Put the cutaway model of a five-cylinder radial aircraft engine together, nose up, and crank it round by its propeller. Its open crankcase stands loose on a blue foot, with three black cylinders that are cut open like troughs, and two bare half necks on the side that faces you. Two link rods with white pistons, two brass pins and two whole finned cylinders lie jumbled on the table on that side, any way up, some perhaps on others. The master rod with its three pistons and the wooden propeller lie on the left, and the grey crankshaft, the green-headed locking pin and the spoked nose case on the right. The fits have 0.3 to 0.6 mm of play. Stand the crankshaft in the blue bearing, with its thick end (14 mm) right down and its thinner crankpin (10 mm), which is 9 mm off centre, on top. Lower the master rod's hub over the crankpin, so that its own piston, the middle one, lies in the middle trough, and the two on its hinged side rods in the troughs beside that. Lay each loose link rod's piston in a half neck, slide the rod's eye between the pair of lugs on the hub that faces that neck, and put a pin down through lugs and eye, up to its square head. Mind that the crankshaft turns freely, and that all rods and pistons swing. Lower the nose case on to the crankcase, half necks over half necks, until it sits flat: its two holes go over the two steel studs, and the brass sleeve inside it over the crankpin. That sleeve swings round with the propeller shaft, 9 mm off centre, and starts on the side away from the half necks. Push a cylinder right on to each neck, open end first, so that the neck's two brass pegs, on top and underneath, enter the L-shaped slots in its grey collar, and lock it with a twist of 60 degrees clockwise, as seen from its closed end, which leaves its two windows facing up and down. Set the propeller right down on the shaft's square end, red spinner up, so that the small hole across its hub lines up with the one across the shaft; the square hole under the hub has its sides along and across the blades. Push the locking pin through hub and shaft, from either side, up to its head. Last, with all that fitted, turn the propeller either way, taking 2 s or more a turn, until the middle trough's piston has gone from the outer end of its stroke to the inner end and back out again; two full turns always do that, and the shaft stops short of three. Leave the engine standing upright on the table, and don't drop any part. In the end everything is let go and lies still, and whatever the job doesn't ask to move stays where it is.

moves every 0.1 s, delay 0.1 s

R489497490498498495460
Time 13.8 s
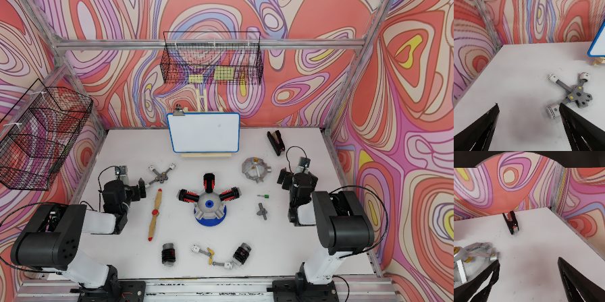C550 R572696385522531592597504476088 L402701376481542589598508517087

R478494480496496490460
R471491473494494486460
R471488470493495484481
R475492468492496482490
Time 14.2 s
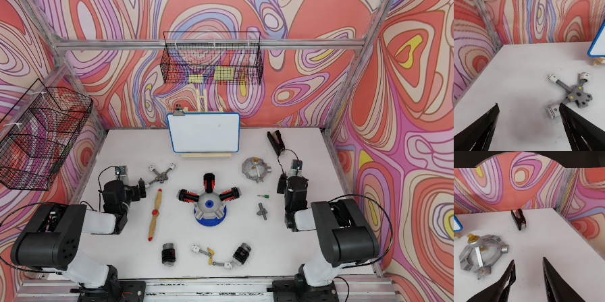C550 R562692379517531594599496484030 L402701376481542589598508517087

R478498467490497481500
R480503465488498480500
R480505465488498479500
R482505465488499479500
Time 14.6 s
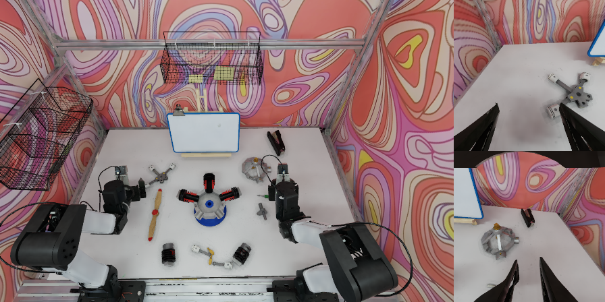C550 R550688370513533594598480493030 L402701376481542589598508517087

R483508464488499479500
R484508464488499478500
R485507466489500479500
R487512469490500479500
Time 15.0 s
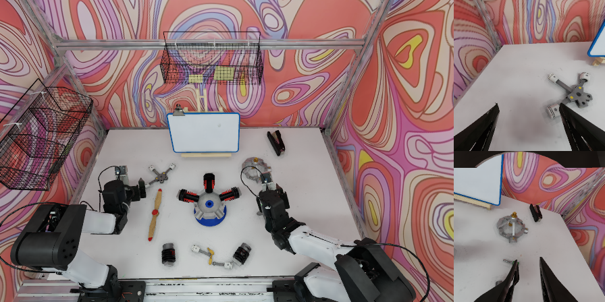C550 R540690359512539591593463504030 L402701376481542589598508517087

R487516472492501480500
R488518474494501482500
R494514481496503486500
R497510486498504489500
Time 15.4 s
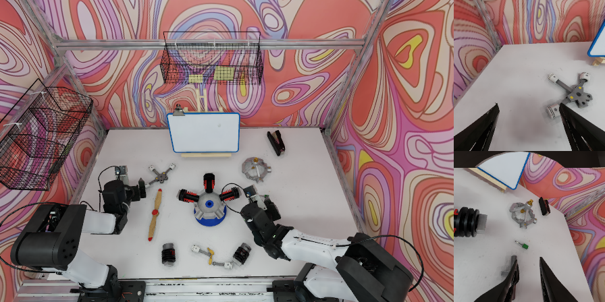C550 R533697350514545588583447514030 L402701376481542589598508517087

R497506489500504491500
R494507489500503492500
R495506490500502493500
R498503493501503494500
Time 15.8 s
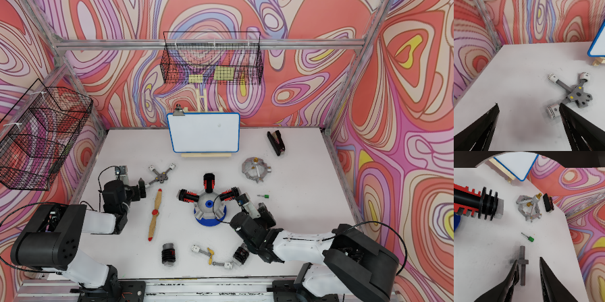C550 R530701346516547587579442516030 L402701376481542589598508517087

R499501495501503495500
R499500496502503496500
R499500496501502496500
R499500496501502495500
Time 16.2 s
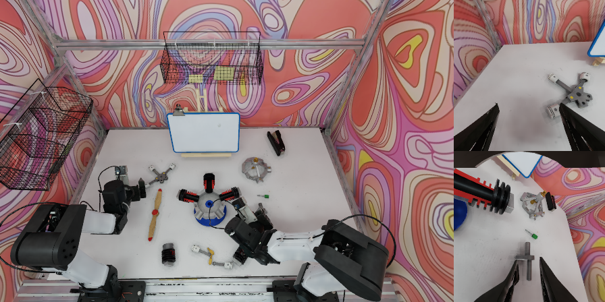C550 R529703344517547587578439518030 L402701376481542589598508517087

R499500496501502495500
R499498497502502496500
R502496499502503496500
R503495500502503497500
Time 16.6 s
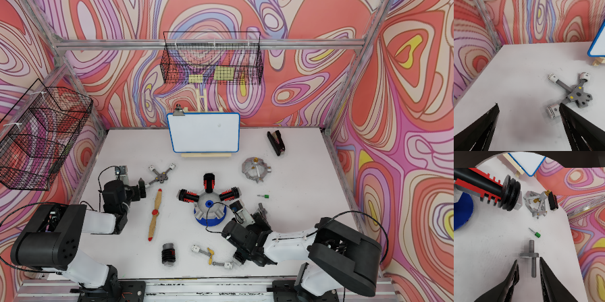C550 R527705343517548586576438519030 L402701376481542589598508517087

R503494501502503497500
R503495501502502497500
R503495501502502497500
R503496500502502497500
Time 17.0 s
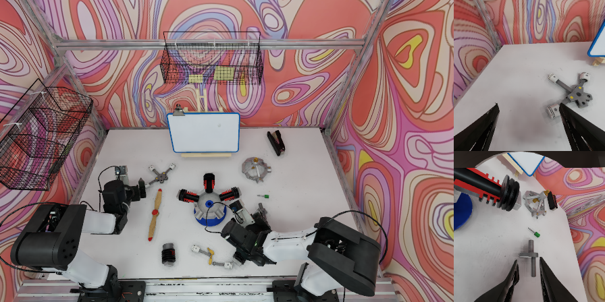C550 R528704343519546586576437517030 L402701376481542589598508517087

R502497500
R502498500
hold
hold
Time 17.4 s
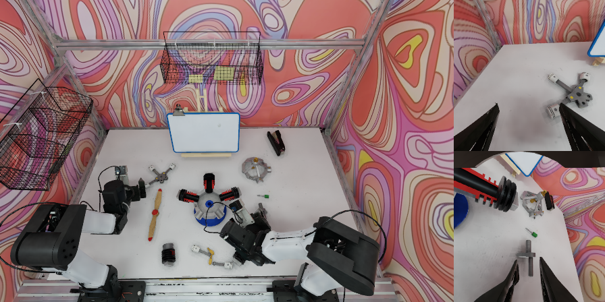C550 R528703343521545587575436516030 L402701376481542589598508517087

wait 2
R506504497
R513508495501500501500
R514510495
R512509497
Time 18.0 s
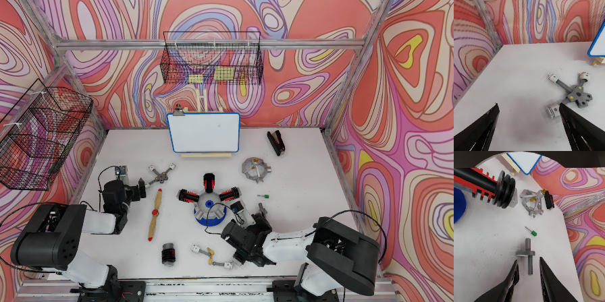C550 R531705342521545587574435516030 L402701376481542589598508517087

R508508502
R509510503
R510511502
R508512502
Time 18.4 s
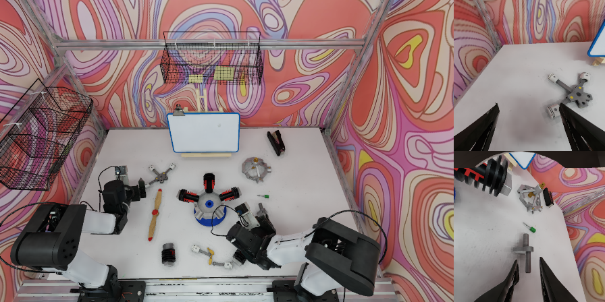C550 R534708342522544587575435514030 L402701376481542589598508517087

R505510502
R504511501
R502509500498498501500
R502509500498498501500
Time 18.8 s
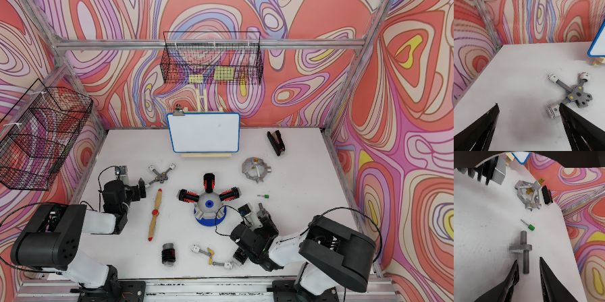C550 R536709343523543587575435512030 L402701376481542589598508517087

R502509500498498501500
R504511499498497501500
R504511499498497501500
R502509499498497501500
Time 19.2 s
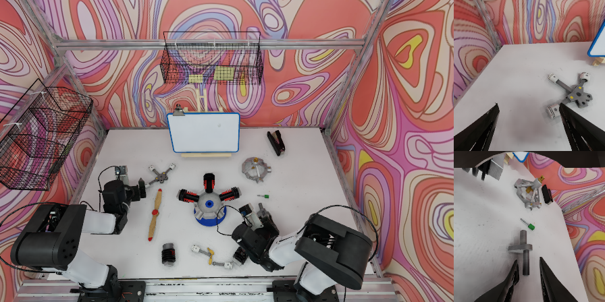C550 R538711343523543587575435512030 L402701376481542589598508517087

R499506500498497501500
R498505500498497501500
R499506499497498501500
R500506498497498501500
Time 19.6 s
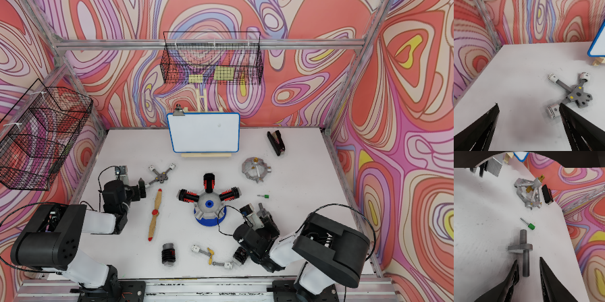C550 R537711344522543588575435512030 L402701376481542589598508517087

R500506498497498501500
R500505498498498500500
R500504499
R500502499
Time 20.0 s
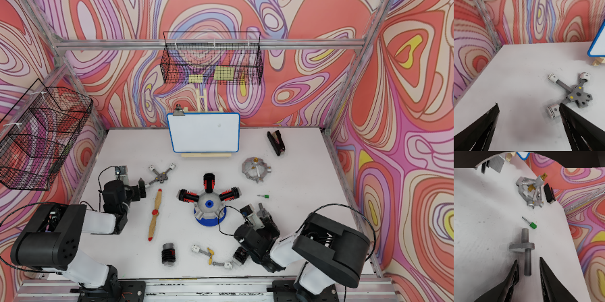C550 R537712343521544587575436515030 L402701376481542589598508517087

hold
hold
hold
hold
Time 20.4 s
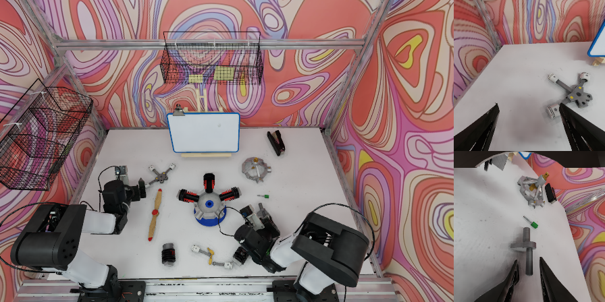C550 R537712343520545587575436515030 L402701376481542589598508517087

R500499500500500500470
R500499500500500500470
R500499500500500500488
R500499500500500500491
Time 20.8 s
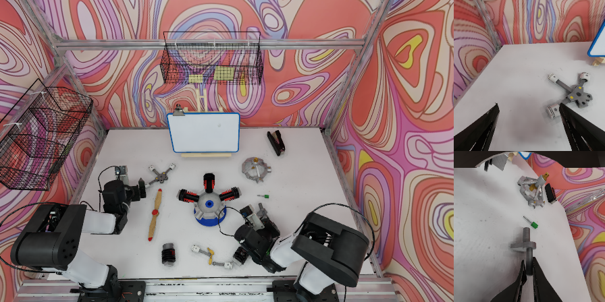C550 R537712343520545587575436515010 L402701376481542589598508517087

R500499500500500500491
R500500500500500500491
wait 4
R500493500 L508501503494496496467
R500486500 L516501507489491492467
R497479500500498498491 L521498511485487489482
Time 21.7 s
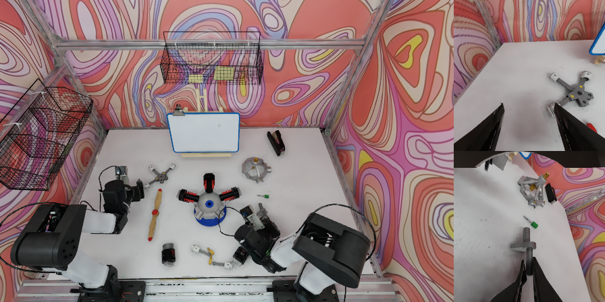C550 R537711343520545587575436516010 L404702376481547586598507518054

R494476499499497496491 L520495511483483488500
R486475498497492490491 L515502504479480488500
R481474496495488485491 L513509498476479488500
R478474494493484481491 L513514494474480488500
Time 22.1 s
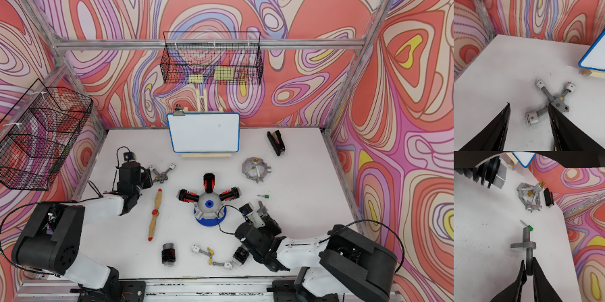C550 R535704342517546587571433522010 L413696384478559578596497529054

R479474492492483479491 L513518492472480488500
R480474492492483478491 L513517491473480489500
R480474492492483477491 L514514491473480489500
R480475492493483477491 L516516490474480489500
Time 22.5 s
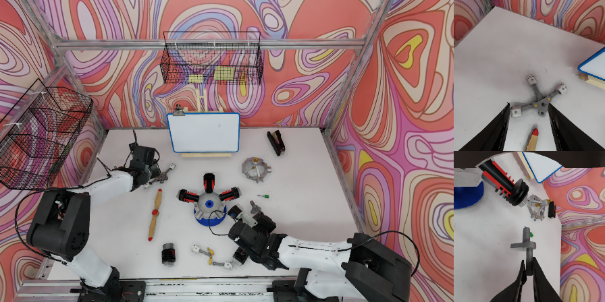C550 R528697340510550586552424539010 L420697387476577560589492545054

R480474492493483477491 L517519490473481489500
R480474493493482478491 L519525489473482488500
R479473494493482478491 L520528488473482488500
R479474495493482479491 L521529487473482488500
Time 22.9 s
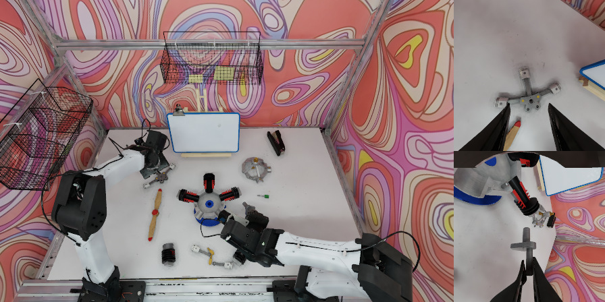C550 R521689337506556583524419553010 L427702391480591537578492562054

R478475495493482479491 L522528488473483488500
R478479496493482478491 L515521485479487492500
R478482497493481477491 L507514481485491495500
R479482499492481478491 L501507479489495498500
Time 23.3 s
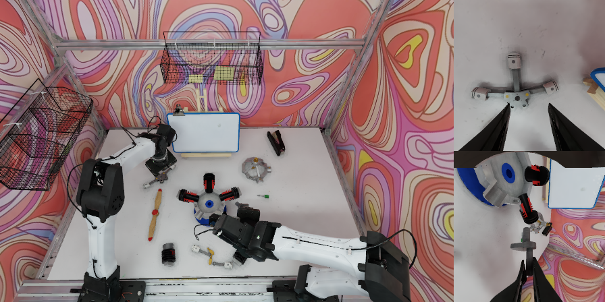C550 R516683336503560580501420560010 L432708391485596522570495571054

R479481501492481478491 L500504485492497500500
R478480503493481479491 L500503489494498500500
R478481503493481478491 L499502492495498501500
R479482504493481478491 L500502494496499501500
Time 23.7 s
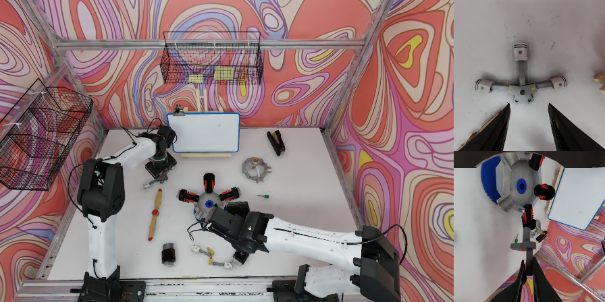C550 R509677337501566575474427564010 L432708388485597517569498573054

R479481506492481478491 L500503496
R480484508492481478491 L500503497
R480486508492481478491 L500503498
R481494509492481478491
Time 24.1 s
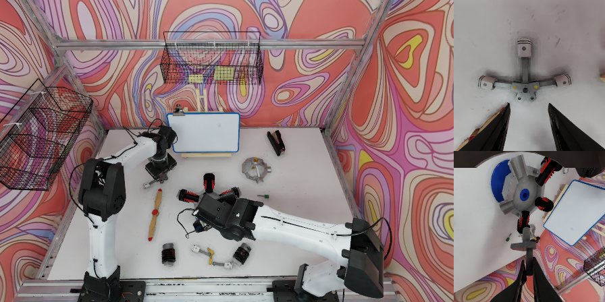C550 R502672339501571570450440562010 L432708387485598514568500573054

R481500510492481478491
R481506511492481478491
R480509512492480478491
R479511513492480479491
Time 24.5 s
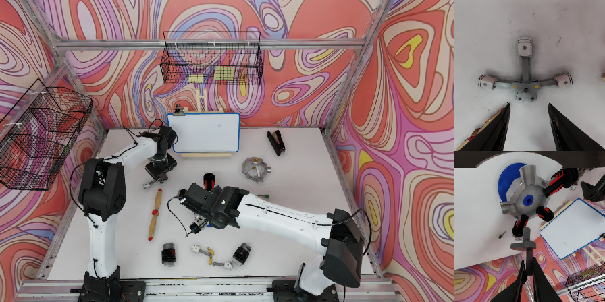C550 R496673343505576565429457555010 L432709387485598514568500573054

R478512514492480479491
R479513514492481480491
R480513513492481480491
R483514511493482481491
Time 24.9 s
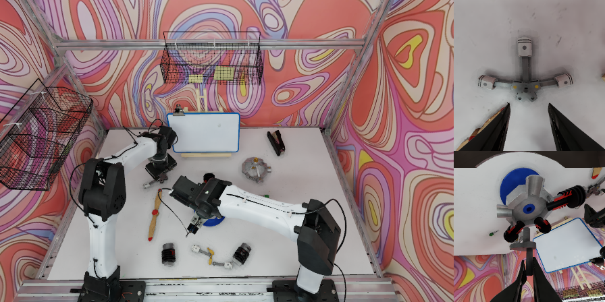C550 R489678348508580560412477542010 L432709387485598514568500573054

R485513510493484483491
R491509506495488487491
R493508506496490489491
R494507505496491490491
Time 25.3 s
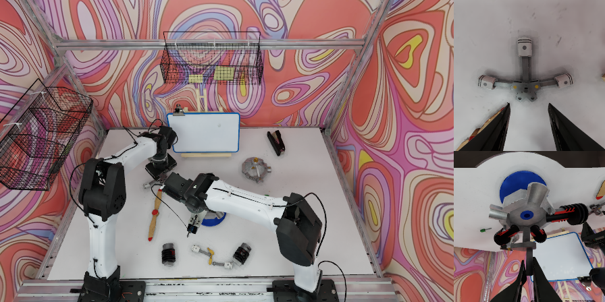C550 R486681350510581557406489533010 L432709387485598514568500573054

R494506505497493491491
R494508505497494492491
R496508504497495492491
R497506503498496494491
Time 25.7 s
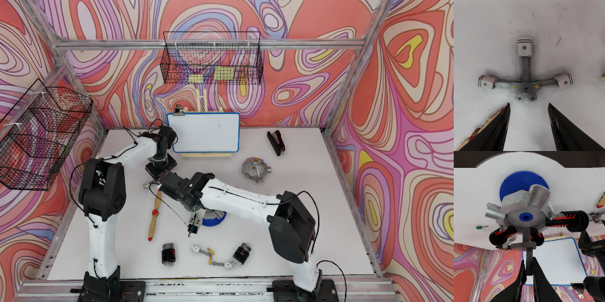C550 R483683351512582556404495527010 L432709387485598514568500573054

R499506502498497495491
R500506501499498496491
R500507501499499497491
R500509502499499497491
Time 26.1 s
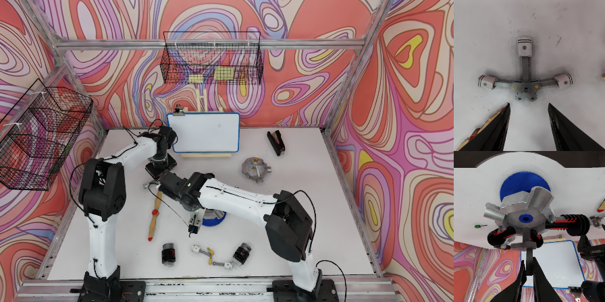C550 R483684351512582556403497526010 L432709387485598514568500573054

R500509502499500497491
R500509501499500497491
R501509501499500497491
R501508501499500497491
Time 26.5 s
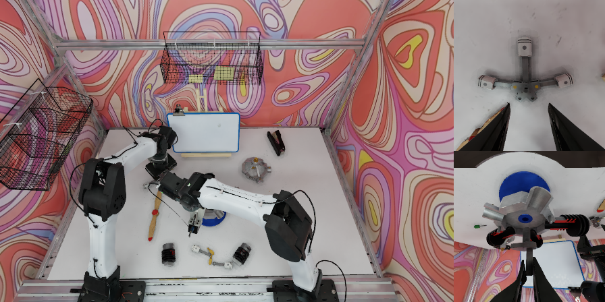C550 R483684352512582556403497526010 L432709387485598514568500573054

R501508501499500497491
R501508501499500497491
R501507501
R502504501
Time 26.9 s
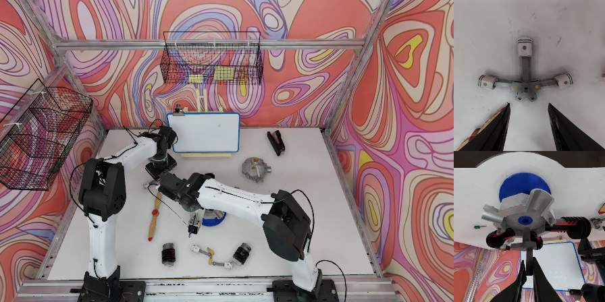C550 R483686352513582555403498526010 L432709387485598514568500573054

R502500500
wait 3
R500501499500499499491
R500502497
R500504497500498499491
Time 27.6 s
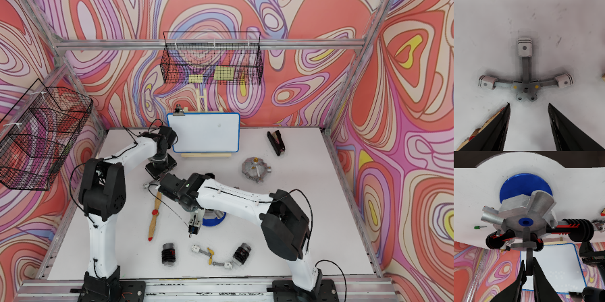C550 R483686352514582555403499525010 L432709387484598514568500573054

R500505497
R500504499
R498502500
R497501500
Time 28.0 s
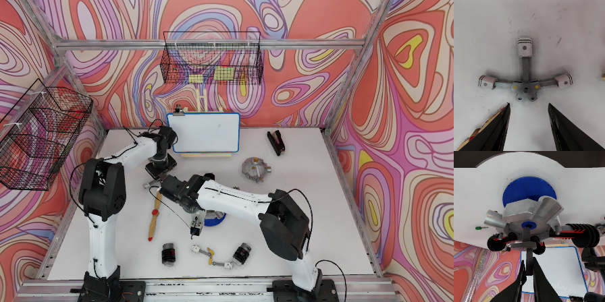C550 R484688351515583554403501525010 L432709387484598514568500573054

R497501500
R497501500
R498502500
R498502500
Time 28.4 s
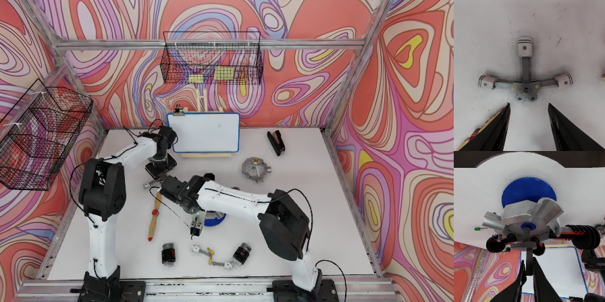C550 R484689351515583555403501525010 L432709387484598514568500573054

R498503500
R497502500
R497502500
R498503500
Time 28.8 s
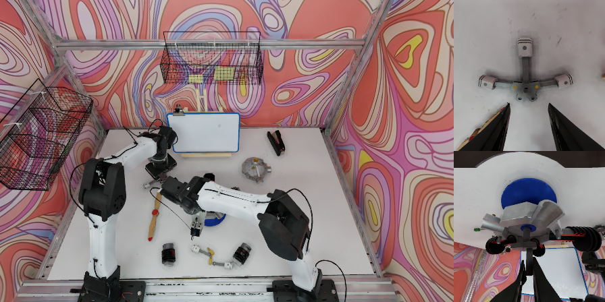C550 R484690351514582555403501524010 L432709387484598514568500573054

R498504499
R499504499
R499504498
R499504497
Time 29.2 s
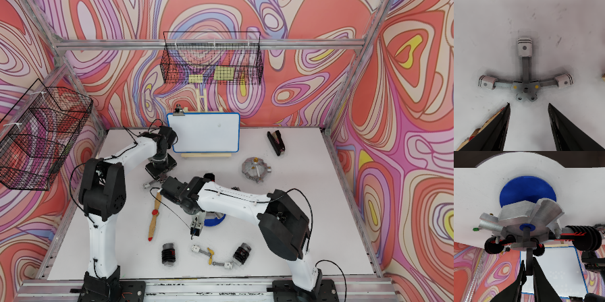C550 R484690352514582556403500525010 L432709387484598514568500573054

R499504497
R499504497
R499504498
R499504498
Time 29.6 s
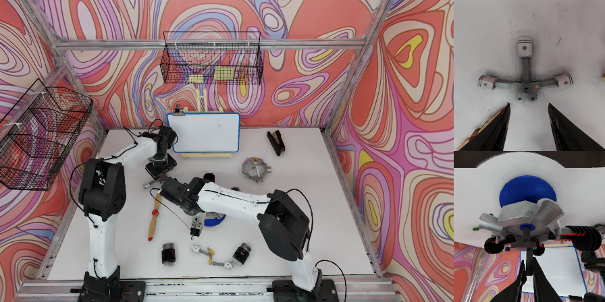C550 R484690352514581557403500524010 L432709387484598514568500573054

R499504498
R499504497
R499504498
R500504498
R500503498
R500503498
R499503499
R500503499
R500503499
R500503498
R499503498
R500503499
R500503499
R499501499
R499498498
R499496498498499499491
R499494499
R498493498
R498493498
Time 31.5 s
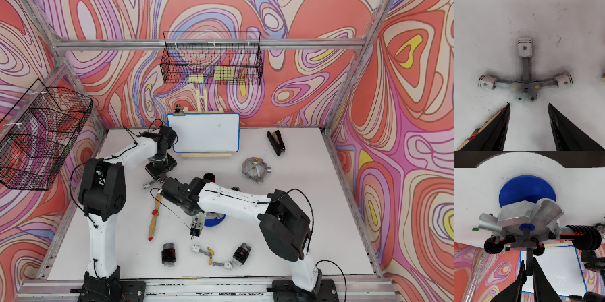C550 R483691352514582556403500524010 L432709387484598514568500573054

R499492498
R499489497
R499486497
R499486497
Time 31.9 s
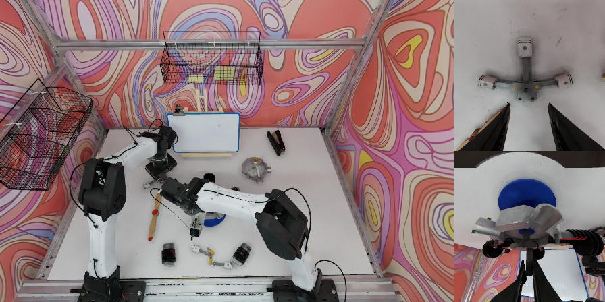C550 R483692352514582555403501524010 L432709387484598514568500573054

R499487496
R499489497
R499492497
R499494498
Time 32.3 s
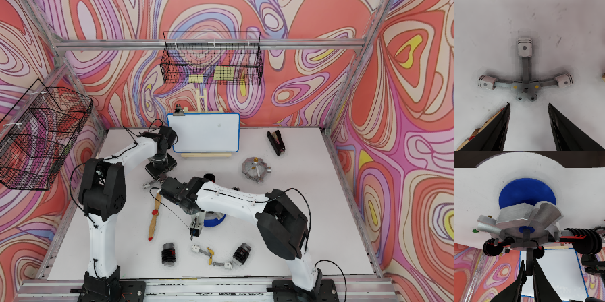C550 R483691352514583554403501524010 L432709387484598514568500573054

R499495498
R499496498
R499497497
R499498497
R499499497
R499500497
R499500497
R499500497
R499500497
R499500497
R499500497
R500499498
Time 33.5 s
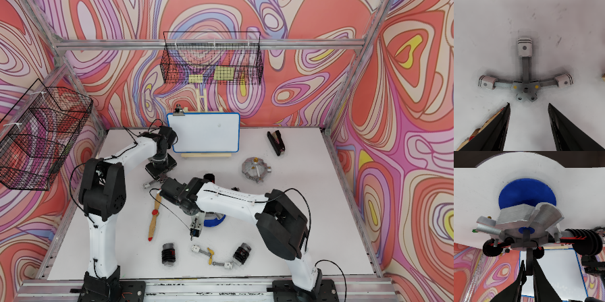C550 R483692351515582555403501524010 L432709387484598514568500573054

R500498498
R500498499
R500497500
R500497500
R500497500
R500497500
R500497500
R500499498501500500491
R501501497502500500491
R501502498
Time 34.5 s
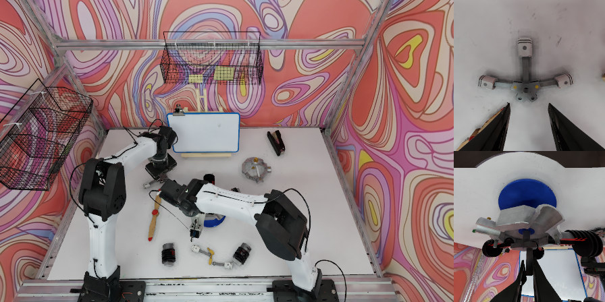C550 R483692350515581556403501524010 L432709387484598514568500573054

R501503499
R501503500
R501504501
R501505501
